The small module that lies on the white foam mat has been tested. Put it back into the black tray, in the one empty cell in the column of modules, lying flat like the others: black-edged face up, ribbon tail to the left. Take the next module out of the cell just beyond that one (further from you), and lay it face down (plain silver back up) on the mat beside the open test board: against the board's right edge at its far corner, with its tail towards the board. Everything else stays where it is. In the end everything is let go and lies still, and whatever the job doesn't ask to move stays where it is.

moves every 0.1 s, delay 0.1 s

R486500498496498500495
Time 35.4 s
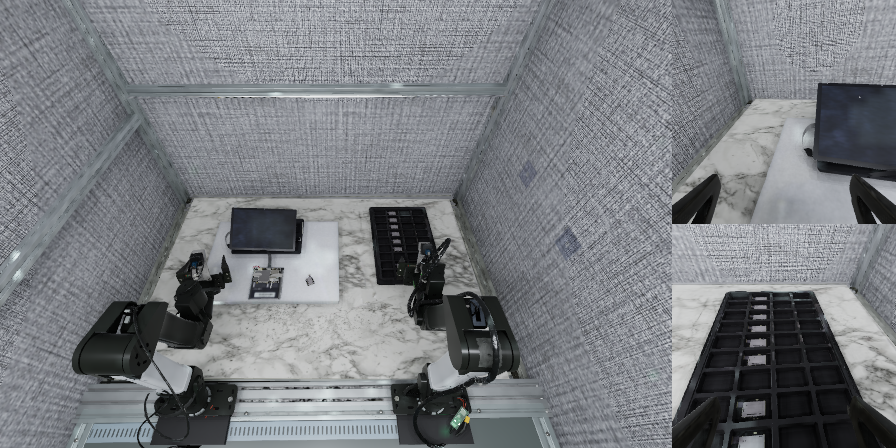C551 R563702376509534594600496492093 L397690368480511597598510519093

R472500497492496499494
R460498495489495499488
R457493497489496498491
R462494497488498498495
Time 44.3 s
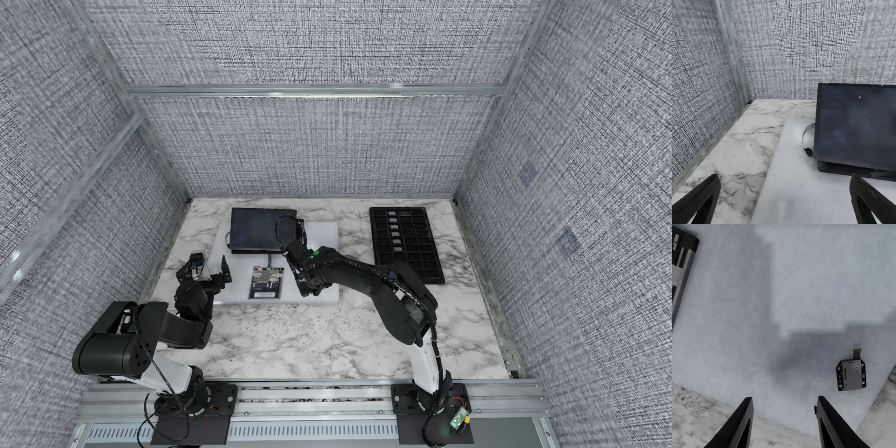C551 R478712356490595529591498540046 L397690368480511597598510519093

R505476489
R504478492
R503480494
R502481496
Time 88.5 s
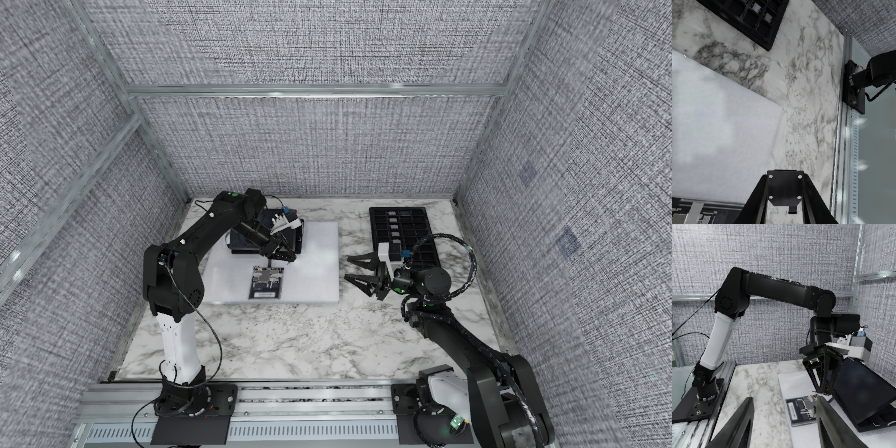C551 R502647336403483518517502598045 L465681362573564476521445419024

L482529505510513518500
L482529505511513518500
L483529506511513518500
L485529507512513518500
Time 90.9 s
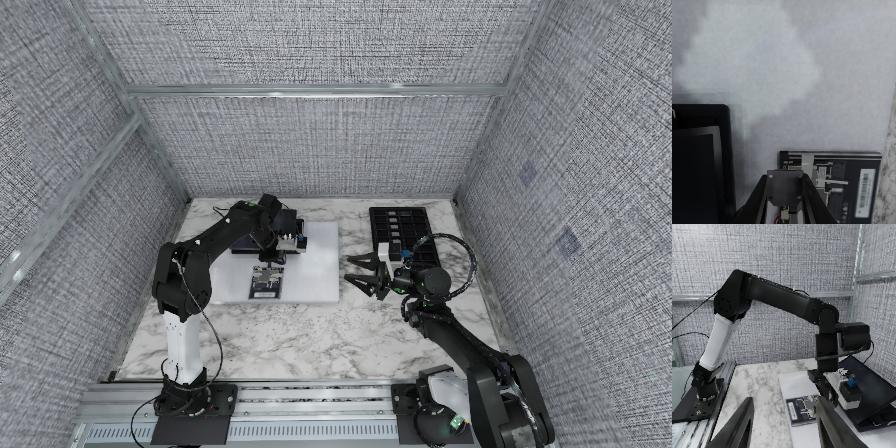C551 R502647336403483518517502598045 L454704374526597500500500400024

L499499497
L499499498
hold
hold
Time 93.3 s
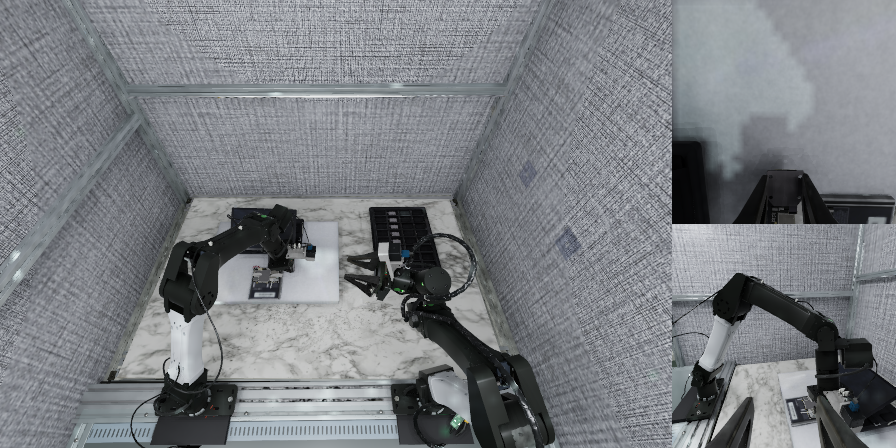C551 R502647336403483518517502598045 L460713372527596499500499400024

L498520502
L498518502
L498518502
L498518502
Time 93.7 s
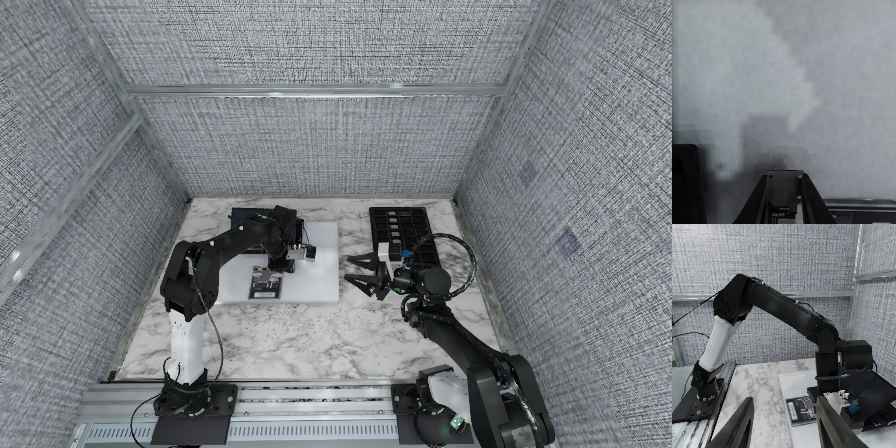C551 R502647336403483518517502598045 L460715372527596499500499400024

L497515501
L498509501
L498502501
L499501501
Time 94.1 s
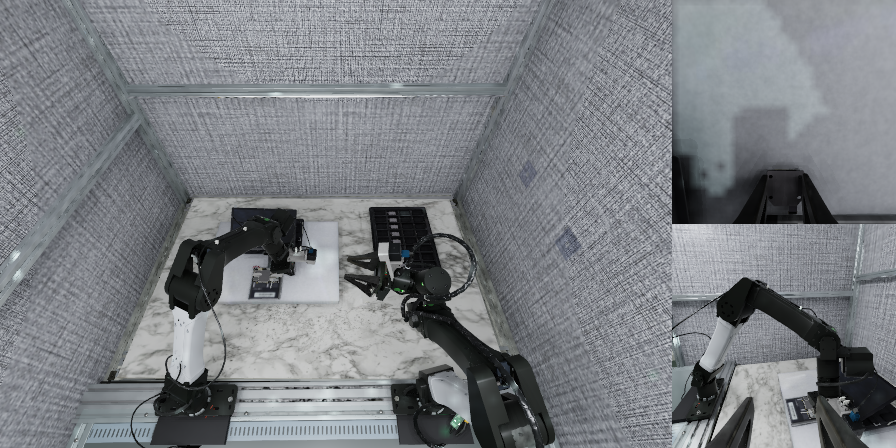C551 R502647336403483518517502598045 L460718372526597497500497400024

hold
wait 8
L498501500500499500517
L498501500500499500517
L498501501501500500511
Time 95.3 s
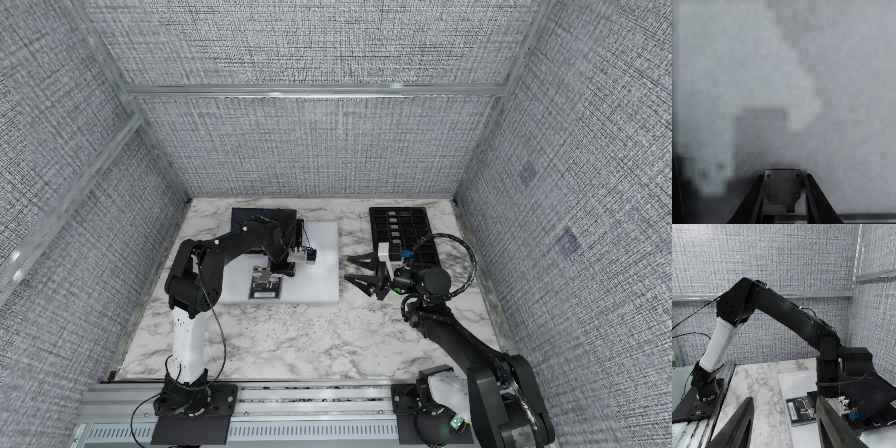C551 R502647336403483518518502598045 L460718370526596495500495400034

L499501506503500501500
L498501507503499501500
L498501507503499501500
L499495508504499501500
L499489509506499500500
L500482510507499499500
L500476511509499499500
L501468512511499498500
L503460512512500496500
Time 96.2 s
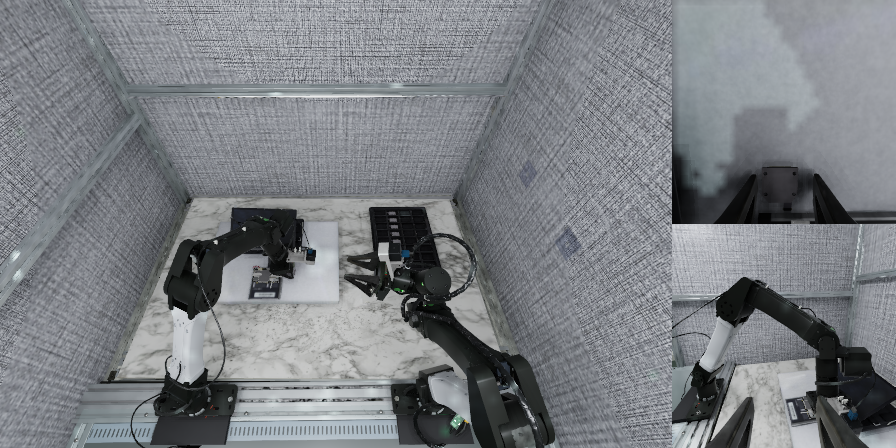C551 R502647336403483518518502598045 L459718370526596496501495400039

L506453509512501495500
L508450507512501494500
L508453505511501494500
L508456504510501494500
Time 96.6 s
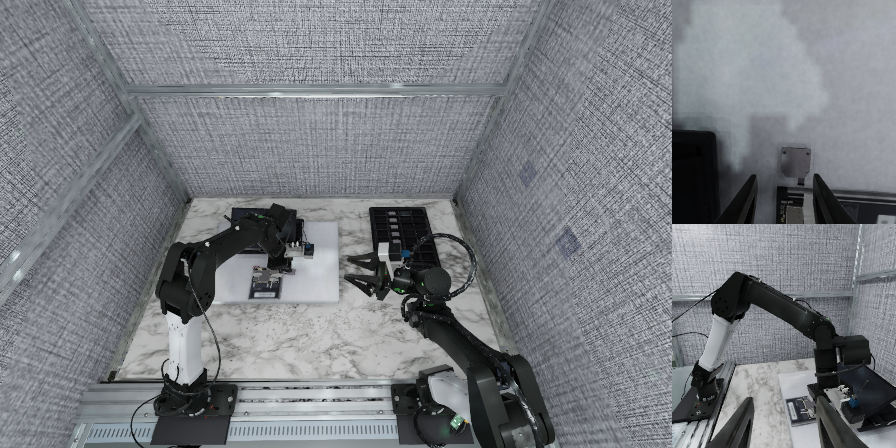C551 R502647336403483518518502598045 L458712373527596504502504400039

L507464502508501495500
L506472501506501496500
L506476500504501497500
L505479499503501497500
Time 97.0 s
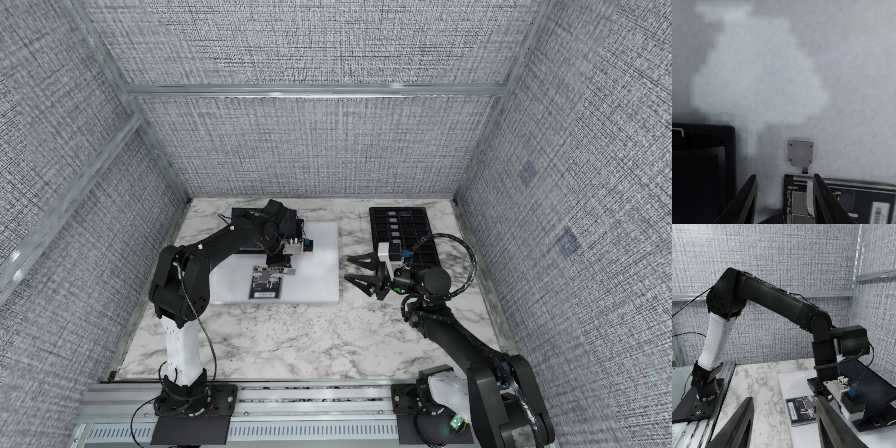C551 R502647336403483518518502598045 L459707374529595509502509400039

L506478499504501497500
L506478500504501497500
L506479500504501497500
L506484500503501498500
L505491500
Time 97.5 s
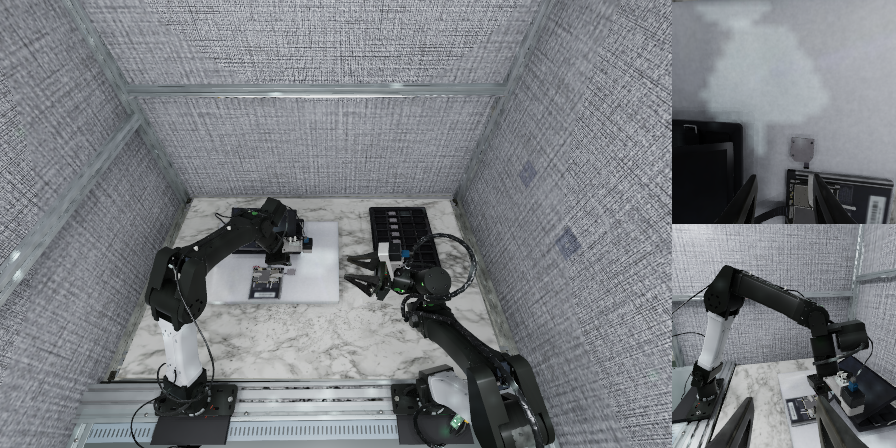C551 R502647336403483518518502598045 L459703374530595512502511401039

L503496501
L503499500
L502500500
L502501500
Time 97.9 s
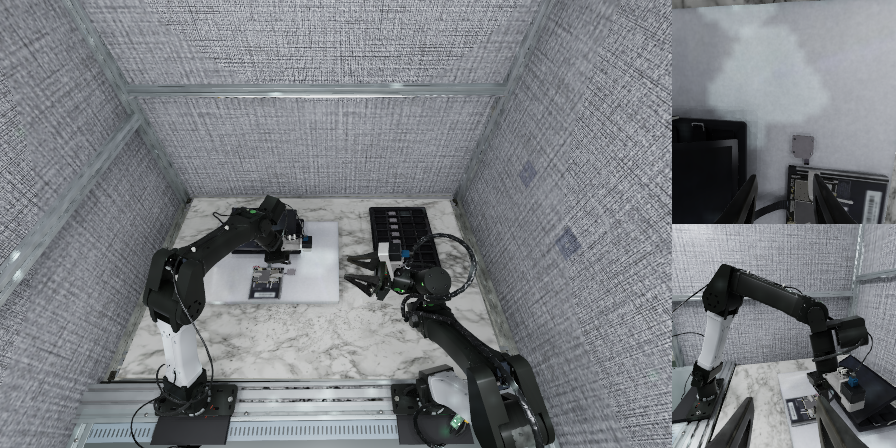C551 R502647336403483518518502598045 L459701375530594512503512401039

L502501500
hold
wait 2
L500502500
L500502500
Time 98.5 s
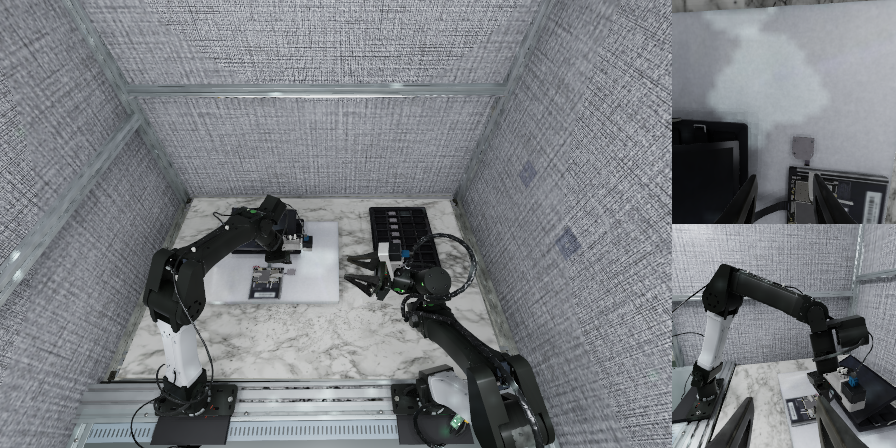C551 R502647336403483518518502598045 L459701375531594512502512401039

L500502500
L500502500
L500502500
L500502500
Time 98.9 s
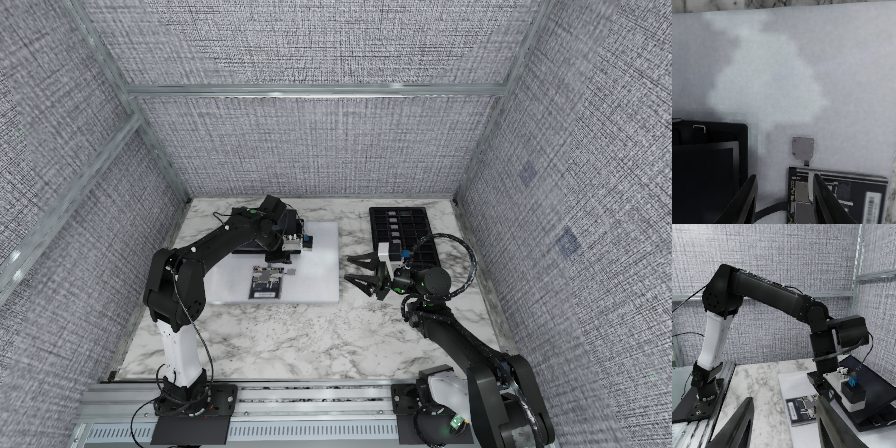C551 R502647336403483518518502598045 L460701375531594512502512401039

hold
hold
hold
hold
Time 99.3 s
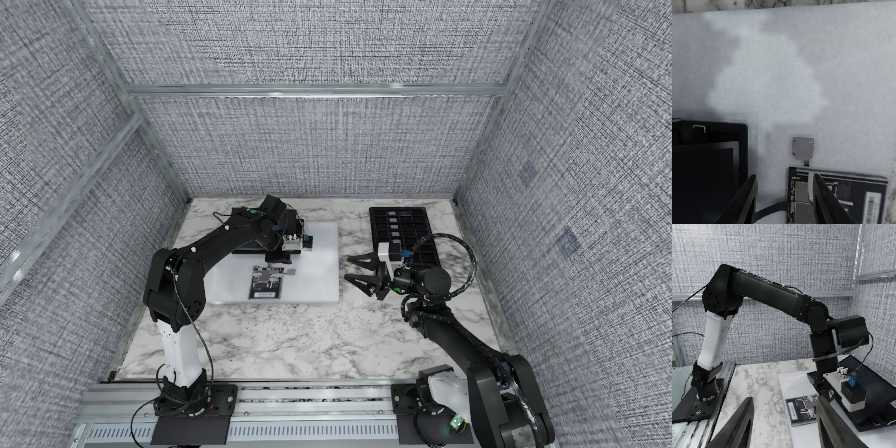C551 R502647336403483518518502598045 L460701375531594512502512401039

hold
hold
hold
hold
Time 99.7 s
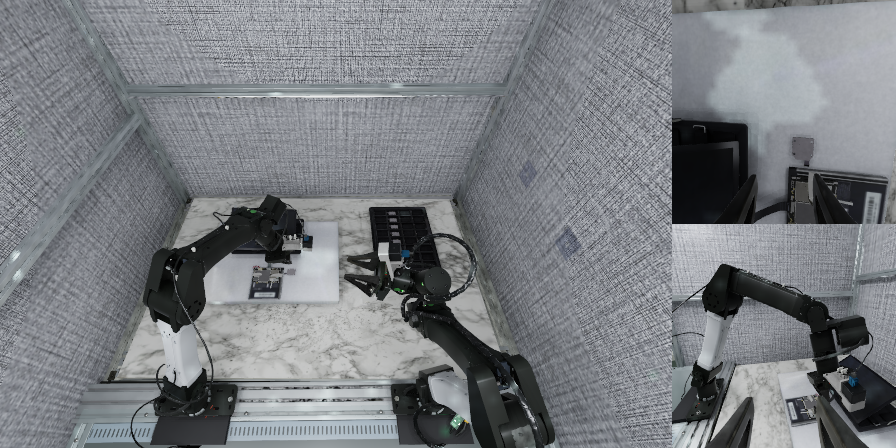C551 R502647336403483518518502598045 L460701375531594512502512401039

done
